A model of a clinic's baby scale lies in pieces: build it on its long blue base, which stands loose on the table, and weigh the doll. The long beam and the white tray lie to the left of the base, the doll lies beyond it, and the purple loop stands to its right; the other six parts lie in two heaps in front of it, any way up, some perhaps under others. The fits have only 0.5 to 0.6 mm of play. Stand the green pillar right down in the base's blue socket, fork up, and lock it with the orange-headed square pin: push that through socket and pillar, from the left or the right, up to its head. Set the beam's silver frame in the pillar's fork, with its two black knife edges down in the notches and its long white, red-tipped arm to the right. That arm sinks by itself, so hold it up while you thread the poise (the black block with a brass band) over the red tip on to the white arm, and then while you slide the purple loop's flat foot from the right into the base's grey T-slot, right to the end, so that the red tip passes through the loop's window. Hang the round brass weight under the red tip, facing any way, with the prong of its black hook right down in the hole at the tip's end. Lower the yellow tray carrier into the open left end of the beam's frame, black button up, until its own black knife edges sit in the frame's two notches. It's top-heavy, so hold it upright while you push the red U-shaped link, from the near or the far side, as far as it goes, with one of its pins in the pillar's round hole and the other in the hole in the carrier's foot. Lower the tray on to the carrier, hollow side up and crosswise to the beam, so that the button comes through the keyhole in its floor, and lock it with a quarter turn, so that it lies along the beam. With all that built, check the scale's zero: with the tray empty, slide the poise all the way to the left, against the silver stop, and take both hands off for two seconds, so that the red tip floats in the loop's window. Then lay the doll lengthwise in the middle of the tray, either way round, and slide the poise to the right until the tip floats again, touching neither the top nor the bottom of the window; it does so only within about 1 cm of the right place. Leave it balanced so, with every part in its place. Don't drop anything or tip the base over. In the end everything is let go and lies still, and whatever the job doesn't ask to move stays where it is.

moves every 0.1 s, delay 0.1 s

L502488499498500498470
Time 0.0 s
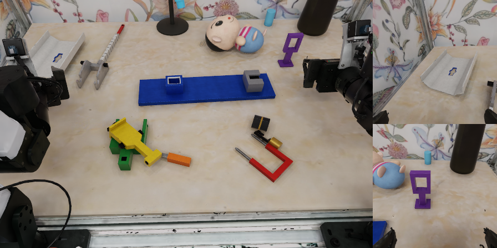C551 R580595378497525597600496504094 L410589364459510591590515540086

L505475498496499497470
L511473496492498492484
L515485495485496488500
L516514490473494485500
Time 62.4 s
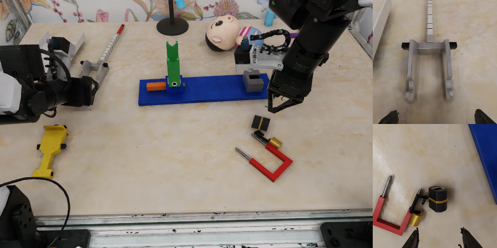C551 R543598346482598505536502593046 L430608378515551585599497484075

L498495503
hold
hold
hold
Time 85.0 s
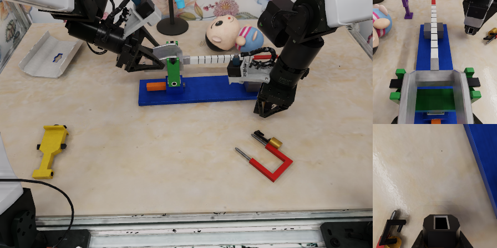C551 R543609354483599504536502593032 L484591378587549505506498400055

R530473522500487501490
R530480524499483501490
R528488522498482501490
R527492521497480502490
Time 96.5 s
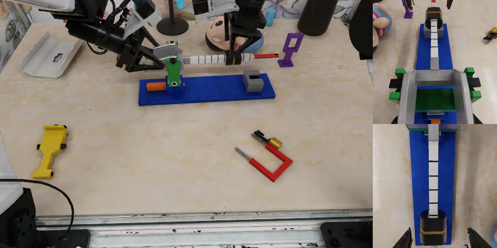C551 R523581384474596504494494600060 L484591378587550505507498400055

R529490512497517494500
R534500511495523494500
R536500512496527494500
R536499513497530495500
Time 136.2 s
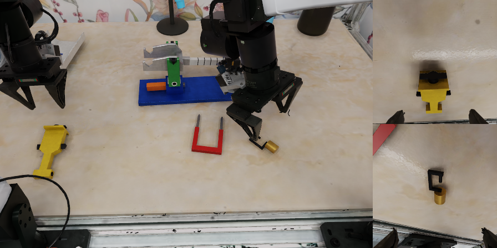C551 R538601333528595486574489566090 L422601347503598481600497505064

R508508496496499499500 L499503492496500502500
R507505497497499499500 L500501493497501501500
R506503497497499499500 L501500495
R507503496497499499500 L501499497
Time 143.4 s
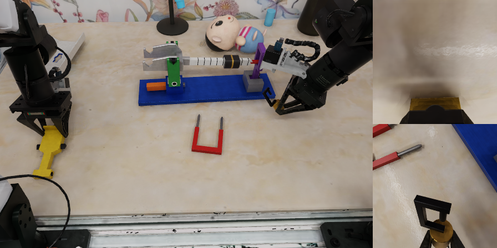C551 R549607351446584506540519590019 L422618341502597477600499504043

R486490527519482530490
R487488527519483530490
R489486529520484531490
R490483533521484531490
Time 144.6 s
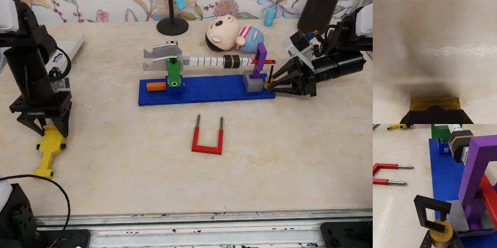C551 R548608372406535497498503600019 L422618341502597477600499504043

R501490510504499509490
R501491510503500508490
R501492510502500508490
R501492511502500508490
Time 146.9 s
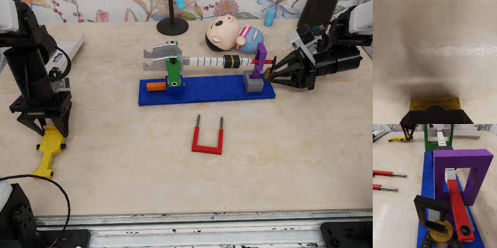C551 R549607379403525497496500600019 L422618341502597477600499504043

R503502508
R503502507
R503502505
R502501502
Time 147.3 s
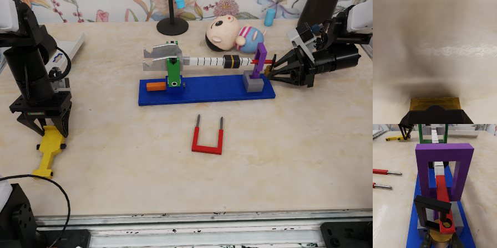C551 R550608382403525497497499600019 L422618341502597477600499504043

hold
hold
hold
hold
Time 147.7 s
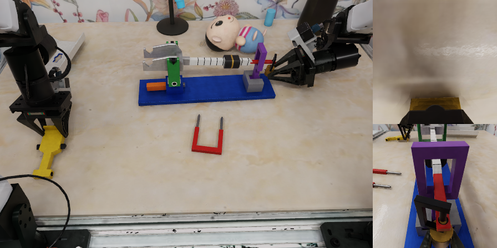C551 R550608382403525497497500600019 L422618341502597477600499504043

R499503500500499498490
R499505500
R498508500
R498511500500498498490
R498512500
R499511500
R499507499
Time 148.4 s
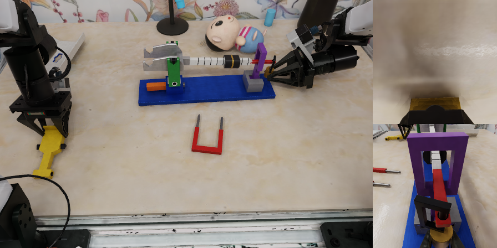C551 R551610382403525496496501600019 L422618341502597477600499504043

R499505500
R499505500502499498490
R499505500
R499505500
R499504499
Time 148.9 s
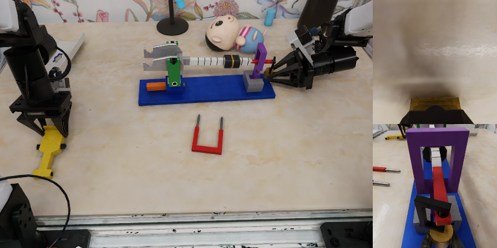C551 R551610382403525497496500600019 L422618341502597477600499504043

R499504498
R499503498
R499501498
hold
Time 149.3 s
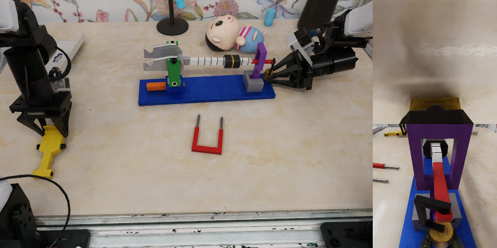C551 R551611382404526496496499600019 L422618341502597477600499504043

hold
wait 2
R500500499500499499540
R500500500500499499540
R500500500500500499540
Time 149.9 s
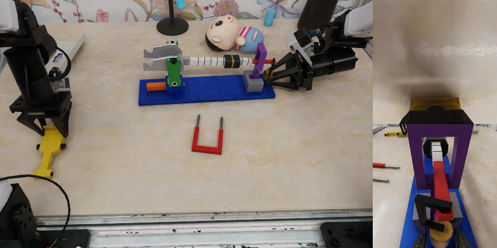C551 R551612382404527496496499600057 L422618341502597477600499504043

R500498501500500500531
R511495501500502500523
R522492502501503499509
R524480511504504498500
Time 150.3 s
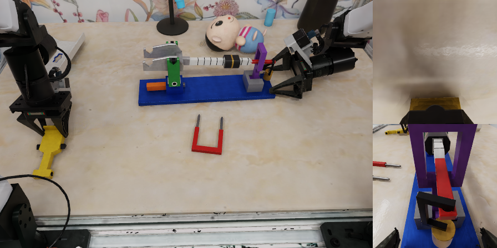C551 R551612381404528495495501600087 L422618341502597477600499504043

R524468520507504498500
R519458527511503498500
R512463521509501498500
R511460517509501498500
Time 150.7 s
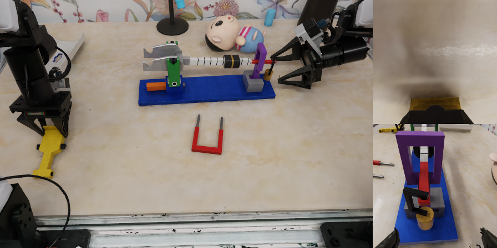C551 R557605388405531500498494600087 L422618341502597477600499504043

R513456516508502498500
R515449519510502497500
R513455515509502498500
R510454511508502498500
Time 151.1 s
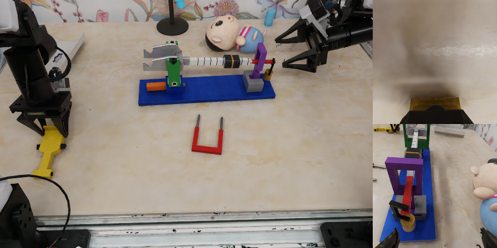C551 R559595394406533503499485599087 L422618341502597477600499504043

R506456508506501497500
R503452508505501495500
R499448507503501494500
R491453500497501492500
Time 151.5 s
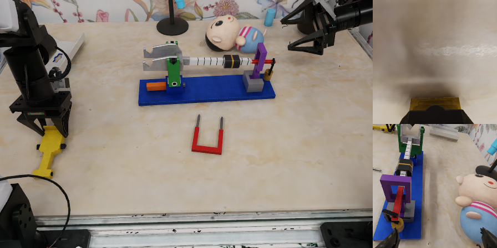C551 R560585397407537506498480598087 L422618341502597477600499504043

R482457496492500490500
R473468490487500488500 L501485501501501500490
R471476488485501487500 L502470501502501499490
R478485488485502489500 L502464502
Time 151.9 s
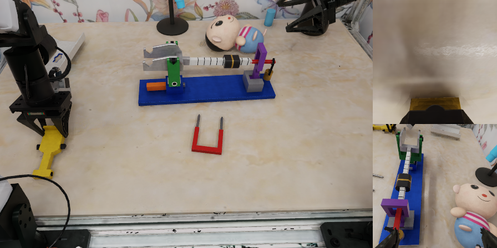C551 R552577396412548500494489599087 L422617341502597476600499504043

R478488488484504487500 L506457508507506495490
R476488488483506485500 L511457510510510491490
R470493484480508483500 L516462511513514487490
R467495481479509481500 L519465513515516485490
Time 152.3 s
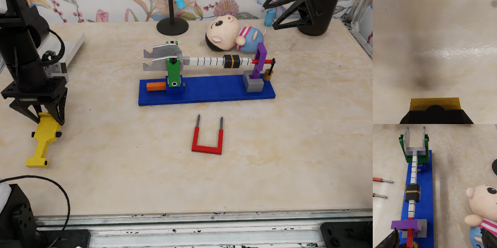C551 R543575394420560494495504600087 L424607344505599484600494497043

R469498479479511480500 L521469516516517484490
R472496480481513479500 L522471519517518483490
R474498479482515479500 L522473522518518483490
R475498478483517478500 L522473523520518482490
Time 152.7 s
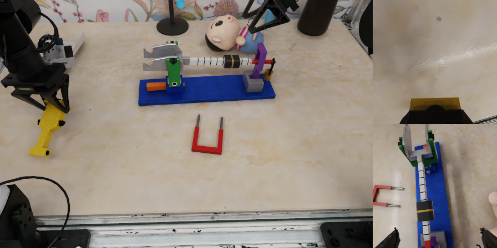C551 R529577389433573488505520598087 L430601347517598493596482479043

R487498483487514484500 L516477520517513487490
R490496484490514485500 L514476521517511487490
R493496485491514486500 L513477522517511488490
R492495485492514487500 L513476522517510488490
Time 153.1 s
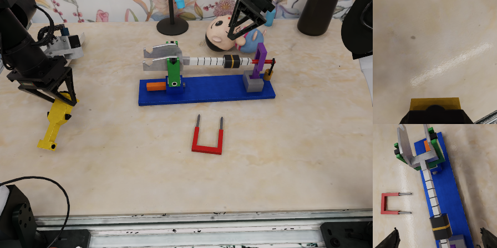C551 R522580384445582486520529594087 L434598350528596499590473465043

R494492487495510491500 L510478519515508491490
R494490488496509492500 L510479518515507491490
R497490490498508493500 L509479518514506492490
R498489491499508493500 L508479517514505492490
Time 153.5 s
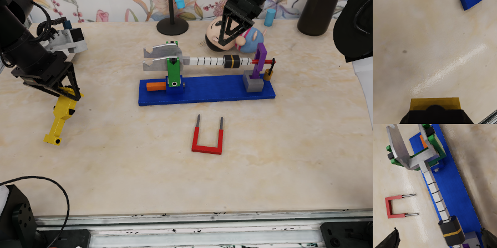C551 R519582381452587486531532590087 L436596351535594503585470457043

R497489491499507494500 L507479517513505492490
R497489491499506495500 L507479517513504493490
R497489492499506496500 L507479517513504493490
R497489492500506496500 L507480517513504493490
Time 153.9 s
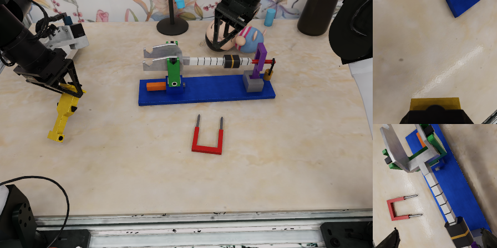C551 R516582379457589486537531587087 L438595353539592505582468452043

R498488493500505497500 L506481516512504494490
R500488495501503498500 L504481515511502495490
R502487497 L503482514510501496490
R504486498 L502483513509501496490
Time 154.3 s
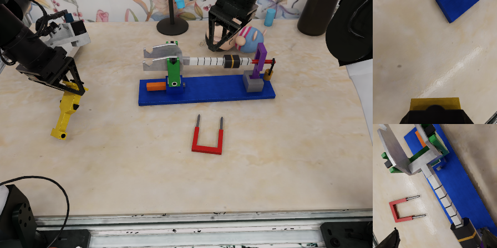C551 R515583378460590487541531586087 L439594354541591506580467449043

R503486498 L502483512509500496490
R503486498 L502483512509500496490
R503486498 L502486510508500497490
R503488497 L502490507506500498490
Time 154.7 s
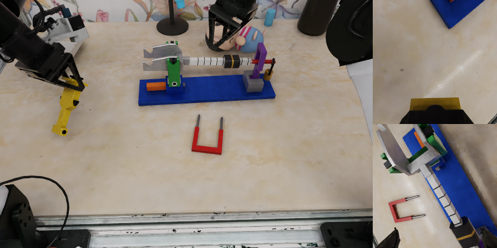C551 R515581378459591489541530586087 L439591356543589511579468447043

R503493496 L501495504
R503499496
R503503496497500499500
R502504496497500499500
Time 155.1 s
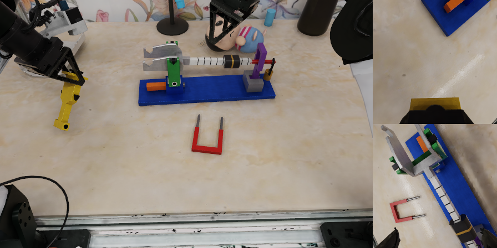C551 R515578379458590491541528587087 L439590357544589514579469446043

R502505495496500499500
R502505495496500499500
R502505495496500499500
R501505495496500499500
R501505495496500499500
R501505495496500499500
R502505495496500499500
R493508487496505493500 L505497505504505496490
R484512480494511487500 L511492510508510492490
R478515475495517482500 L516489514512515488490
R474513473498519480500 L520488517514517486490
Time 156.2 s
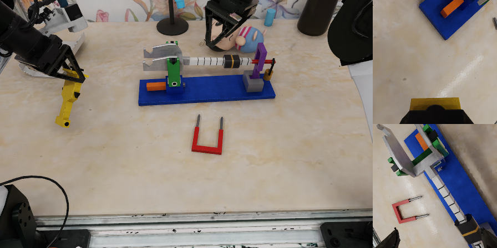C551 R510580374464593490549528583087 L441587359549585517574470439043

R480515474500523479500 L522490517514518484490
R486514478503526479500 L523491516514518483490
R488513481507527480500 L523490516515519483490
R486506484513527483500 L524489516516519483490
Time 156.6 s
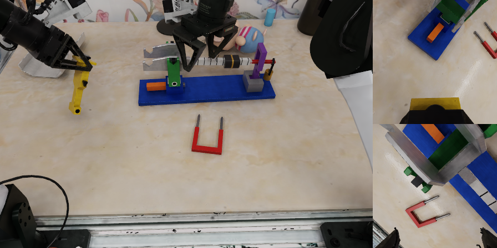C551 R503588363484598490568518571087 L447583363563575520558471424043

R485504485517526485500 L525488516516519482490
R483501488521526488500 L525488516516519482490
R481501492525526491500 L527487516515519482490
R480503495528525493500 L528487515515519481490
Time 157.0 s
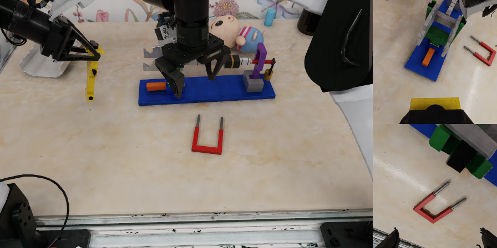C551 R501593349507600496582497557087 L451579369576562519541478411043

R479505496531524497500 L529487513515519481490
R476506498534523500500 L531488510514520481490
R475506499537522504500 L535488509514520481490
R471506501540521508500 L537489508513520481490
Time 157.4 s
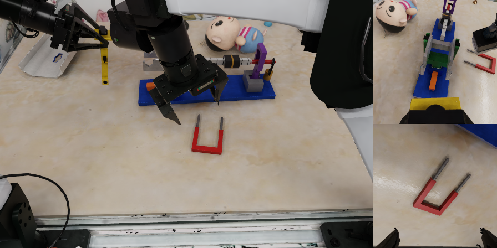C551 R502598338527596509587472540087 L457574376586548515522492403043

R474507500541519511500 L542494504509516484490
R474507499542518513500 L546500501505511487490
R476506499543516517500 L535502498501507490490
R476505499543514520500 L521504498498503493490
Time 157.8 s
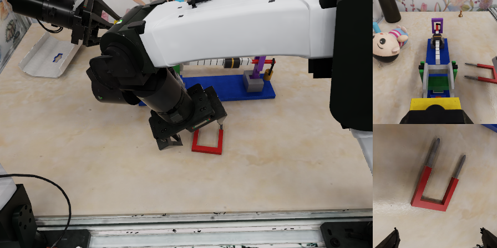C551 R504603328538588530587456520087 L469573377592538507507501400043

R477504498543511523500 L509502498497501494490
R476502498543510526500 L504503497496500495490
R477501498542507529500 L504504495495500496490
R478500498540506532500 L504504495494500496490
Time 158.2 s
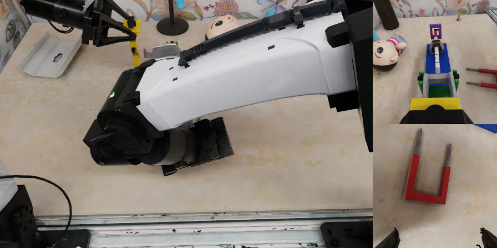C551 R507607321538575554589454501087 L471573378593536507506502400043

R479499499538503534500 L503503495495501497490
R479498499536502536500 L503501497497501498490
R475496503529501533500 L502502498
R475496504526499534500 L502503499
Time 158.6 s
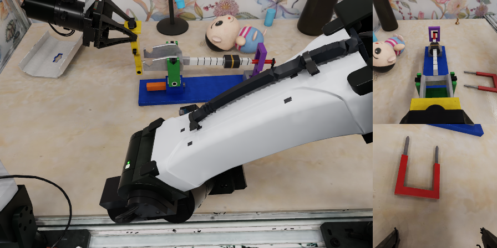C551 R511609316531562572593465490087 L471573377594533506506500400043

R477497505525498534500 L501504499
R479497505521498531500 L501504499
R475497508517498528500 L500503500
R473497512513498526500
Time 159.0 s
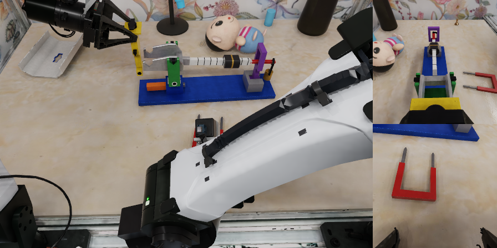C551 R512610315524555580597478487087 L471573377594533505506498400043

R475498514511498524500
R477499515510498522500
R477499515509498521500
R478498515509498520500
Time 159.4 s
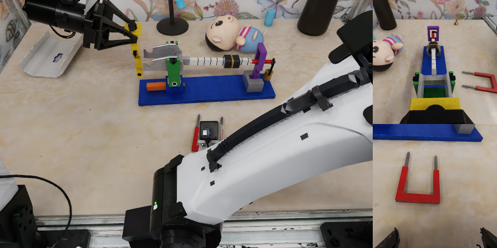C551 R512611317521553582598483486087 L471574377594533505506498400043

R477496513508497519500
R476494510508497518500
R476493509508497518500
R476493509508498517500
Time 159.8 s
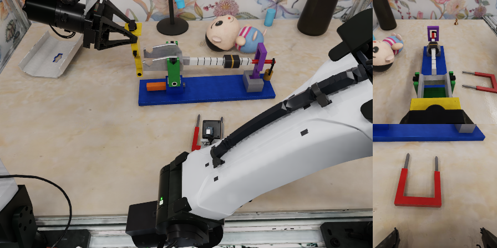C551 R512612318519553583598485486087 L471574377594533505506498400043

R477493508508498517500
R478494507507498516500
R481497506505498514500
R484500504503499511500
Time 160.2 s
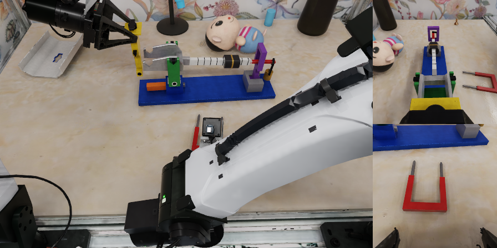C551 R510610320514550586599492488087 L471573377594533505506498400043

R486502502501500509500
R489503500500500507500
R491503500500500506500
R494502500500500504500
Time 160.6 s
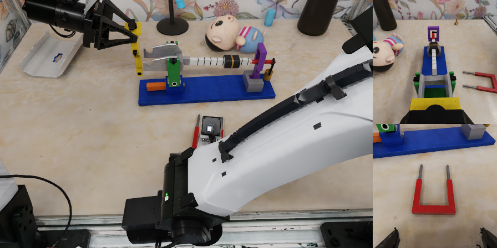C551 R507610320511549586599499488087 L471573377594533505506498400043

R496502499
R499501499
hold
hold
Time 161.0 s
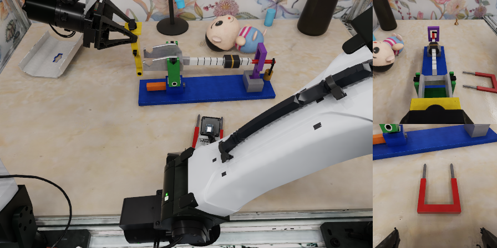C551 R507610320510549586599501488087 L471573377594533505506498400043

L503501500
L505501500500499499490
L513504500
L520507499
L521504498
L514499500
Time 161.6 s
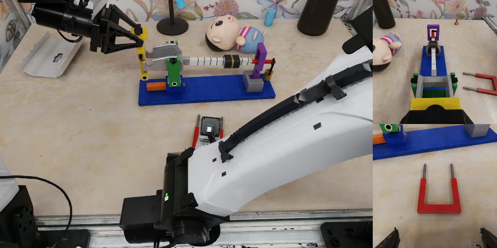C551 R506610320510549586599501488087 L476577377594533504506496400043

L505497500503498500490
L500499500503498501490
L500501499503498501490
L500501499503499501490
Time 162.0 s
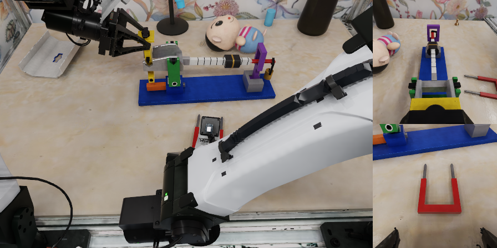C551 R506610320510549586599501488087 L478579378595532505506496400043

L499503498503499501490
L499503498
L499505498
L499506498
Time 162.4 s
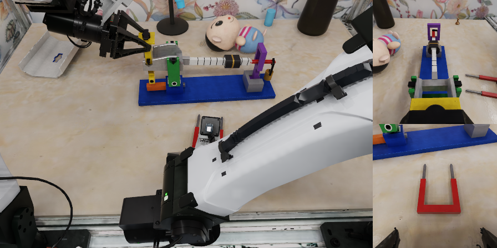C551 R507610320510549586599501488087 L478580378595532505506496400043

L499506499
L499504499
L499503499
L499502499
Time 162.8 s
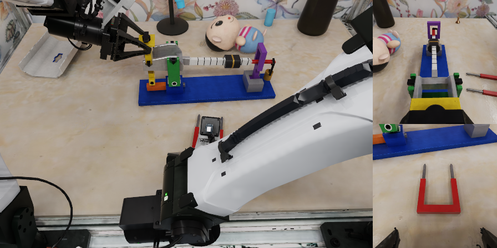C551 R507610320510549586599501488087 L478581378595532505507497400043

L499502498
L499502498
L499502498
L499502498
hold
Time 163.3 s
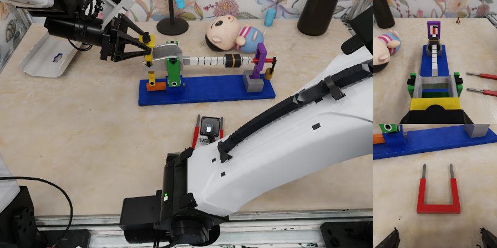C551 R507610320510549586599501488087 L478581377595532506507498400043

hold
hold
hold
hold
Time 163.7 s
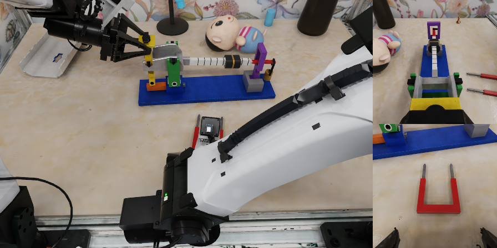C551 R507610320510549586599501488087 L478581377595532506507499400043

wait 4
R502507511
R503513519500500499500
R504517525
R503513519
